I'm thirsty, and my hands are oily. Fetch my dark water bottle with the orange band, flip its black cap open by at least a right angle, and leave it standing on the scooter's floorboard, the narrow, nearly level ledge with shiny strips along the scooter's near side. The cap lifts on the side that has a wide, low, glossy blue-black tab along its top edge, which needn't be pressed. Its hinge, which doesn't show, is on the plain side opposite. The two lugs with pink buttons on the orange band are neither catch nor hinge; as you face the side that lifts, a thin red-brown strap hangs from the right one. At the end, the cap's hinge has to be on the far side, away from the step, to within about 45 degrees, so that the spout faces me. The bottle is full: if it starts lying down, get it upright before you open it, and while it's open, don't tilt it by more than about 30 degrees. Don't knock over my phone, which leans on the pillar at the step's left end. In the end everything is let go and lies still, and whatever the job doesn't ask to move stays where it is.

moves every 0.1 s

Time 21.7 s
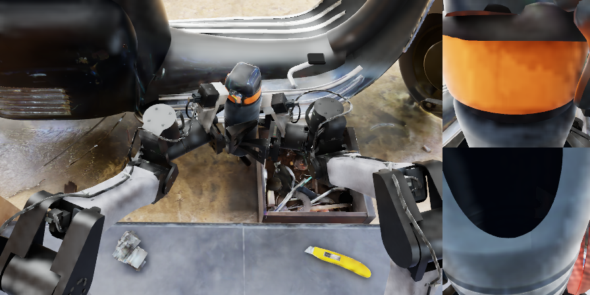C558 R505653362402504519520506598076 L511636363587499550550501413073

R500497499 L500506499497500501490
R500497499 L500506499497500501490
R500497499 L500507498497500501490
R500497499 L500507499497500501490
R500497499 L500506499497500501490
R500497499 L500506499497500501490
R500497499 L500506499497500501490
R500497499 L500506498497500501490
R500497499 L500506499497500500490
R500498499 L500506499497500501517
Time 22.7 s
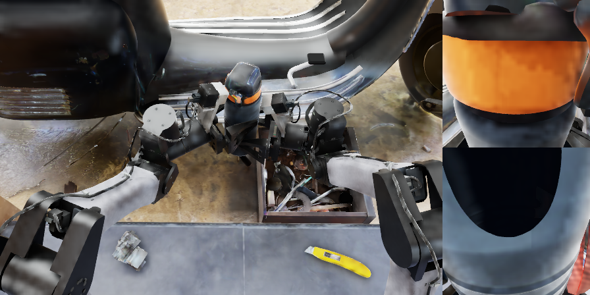C558 R505653362402503519520506598076 L511636363587499550550501413073

R500498499 L500506499497500501517
R500498499 L500506499497500501515
R501496502 L500509500
R501496503502503500490 L500511501
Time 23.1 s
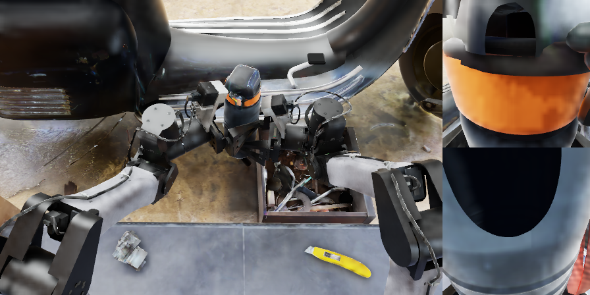C558 R505654360401503516517506598076 L511635362587498550550499413088

R501496504502503500490 L500511501
R501496503502503500490 L487511493
R501496503501503500490 L474510486
R501497503501503500490 L475505486
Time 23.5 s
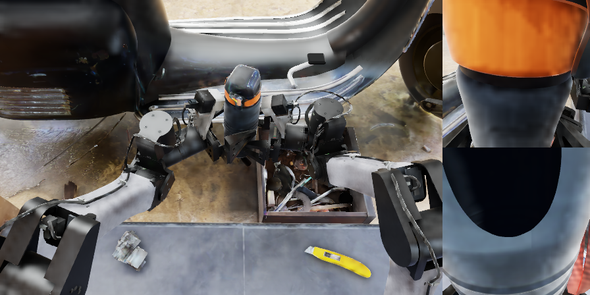C558 R505653361401503517517505598076 L509639360586502550550496414088

R501497503 L474487490502498501500
R500497502 L478479490502497501500
R501496501501508500490 L480472488499493503500
R501495501501514500490 L481468489497490505500
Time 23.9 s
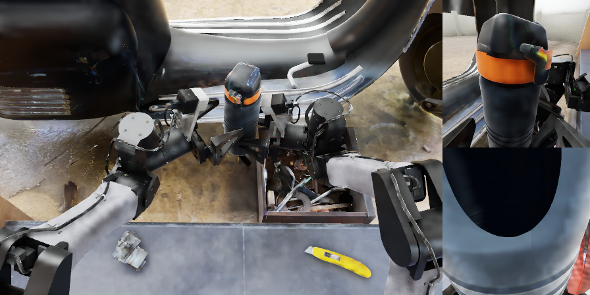C558 R505654362403504522522505597076 L501631354584501554554497416088

R501495499501517500490 L487466493495487506500
R502492498501518500490 L492465499494484508500
R503487499503516501490 L496466504494484508500
R504484501504515501490 L495471501495485508490
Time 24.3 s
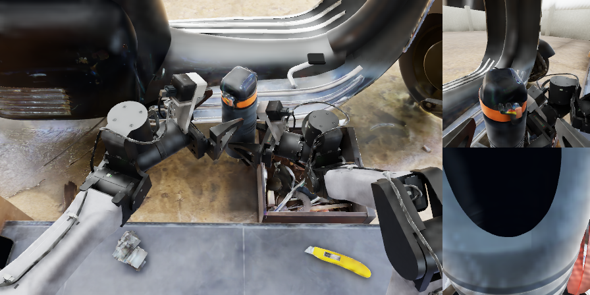C558 R505656362407507537537505593076 L500618351578507562563496422086

R505483501505512502490 L491480500495486508490
R505484500504510502490 L490485499496488508495
R504484498504508502490 L491484500498490507500
R503484496504507503490 L492483500500491505500
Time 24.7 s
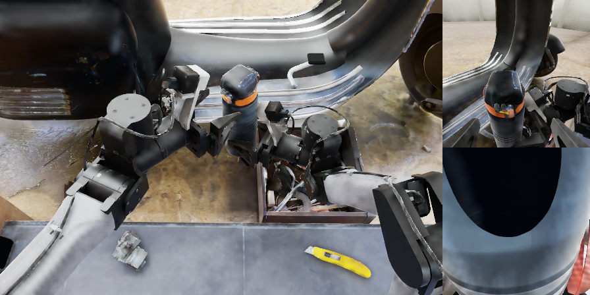C558 R505656364412508546546505589076 L499615349571515569570495429079

R502483495505505503490 L493482500501493504500
R502482495505504503490 L494481500502494503500
R502480495505503503490 L495478500503495503500
R502479495506503503490 L495477499504495503500
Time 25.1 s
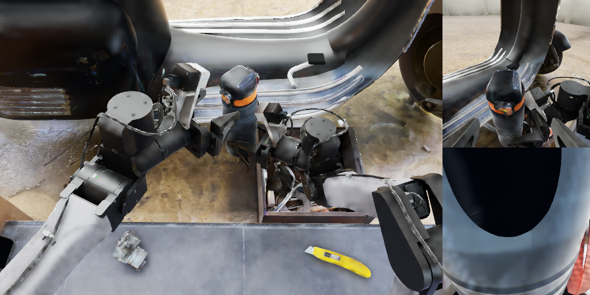C558 R506657364414509549550504586076 L498614348568520571573495432079

R502479494506503503490 L495476499504495503500
R501481493505502503490 L496478500505496502500
R500482495505501503490 L496480501505497501500
R500486498504501503490 L497483502505498501500
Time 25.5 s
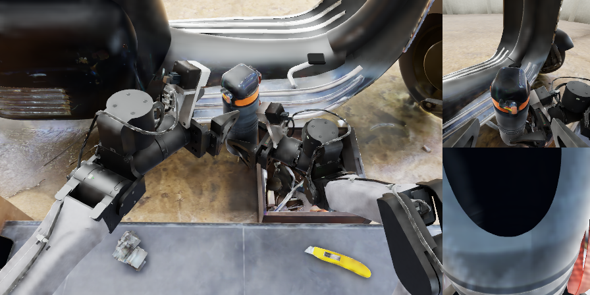C558 R506653363414506551551502586076 L498612347566521573575495434079

R501492500502501502490 L497483503505498501500
L498482503505498500500
R501503500 L498481502506499500500
R501505500 L499483502505499500500
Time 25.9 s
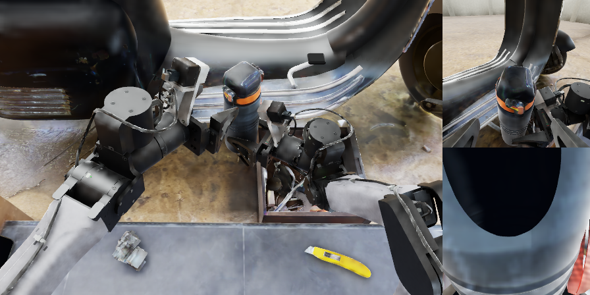C558 R506651362414504551551501586076 L497610348565520574575497434079

R500504500 L499490501504500500500
R500503501 L499495501
R500502501
hold
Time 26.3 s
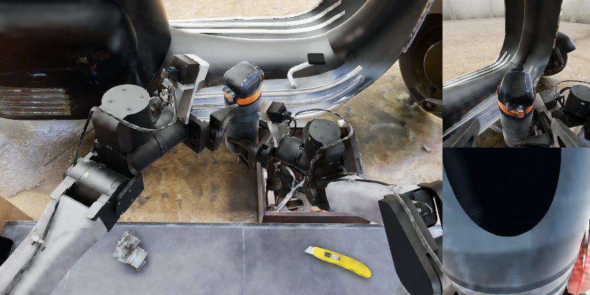C558 R506651362414504552552502586076 L497608348565519574576499434079

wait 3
L509500510
L518502519
L516503519
L519508523500500500500
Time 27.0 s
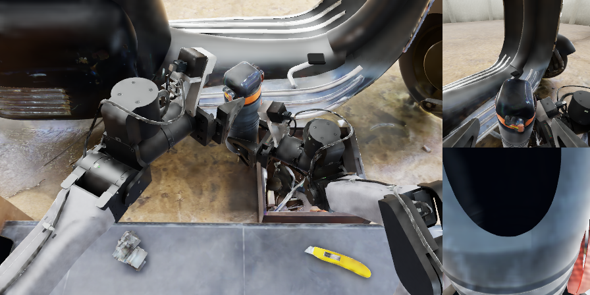C558 R506651362414504552552502586076 L500608351565517574575499434079

L517508522
L518504522
L516504520
L514504517501499500500
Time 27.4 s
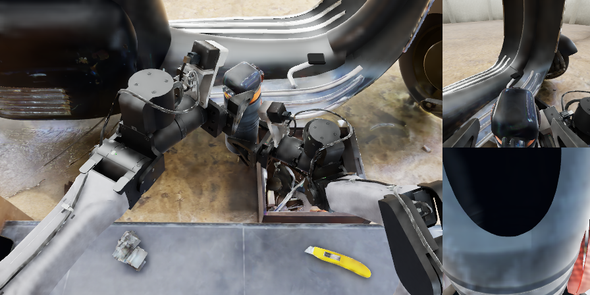C558 R506652362414504552552502586076 L504608356565517574575500434079

L512505516
L512506514
L509507512
L509506511
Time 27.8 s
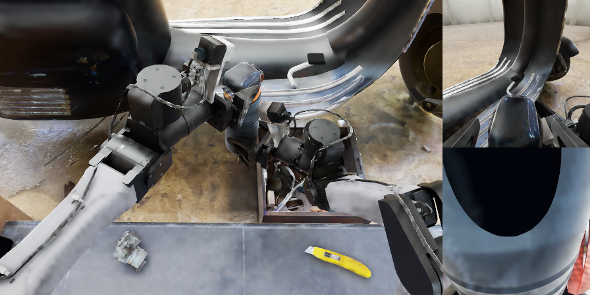C558 R506652362414505552552502586076 L506608359565516574575501434079

L509506512
L511507513
L510509512
L508509510
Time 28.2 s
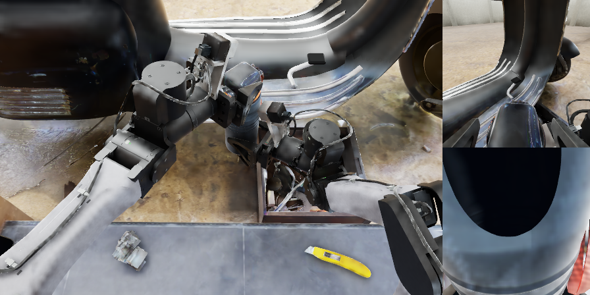C558 R506652362414505552552502586076 L508608360565515575575501434079

L506508508
L506507507
L506507507
L505508507
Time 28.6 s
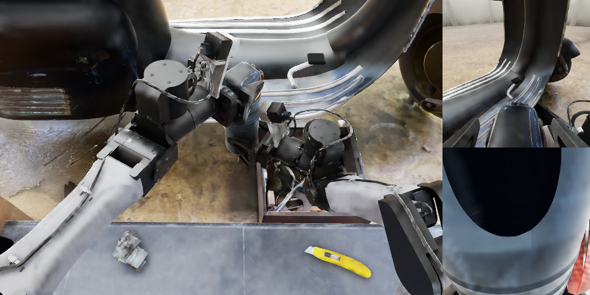C558 R506652362414505552552502586076 L509609361565515575575501434079

L504508505
L502505503
L501501501
hold
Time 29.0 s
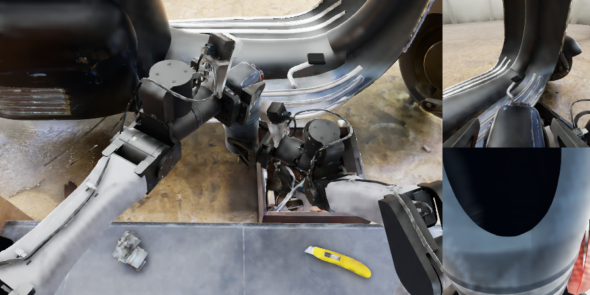C558 R506652362414505552552502586076 L509610362565517575576501435079

hold
L500500500500501499493
L501500500500501499493
L500501500500501500486
L500502500500501500486
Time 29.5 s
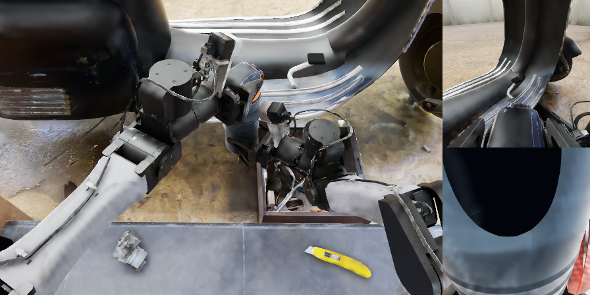C558 R506652362414505552552502586076 L509610362565516575576501435064

L500502500500501500486
L500502500500501500486
L500503500499500500486
L500503500499500500486
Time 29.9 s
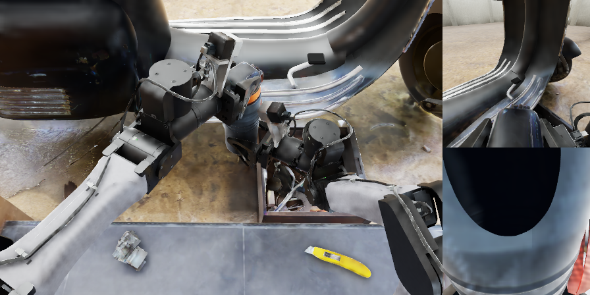C558 R506652362415505552552502586076 L510609362565515575575501434053

L500503499499500500493
L500503500499500500493
L499502500494500494493
L499500501488500488490
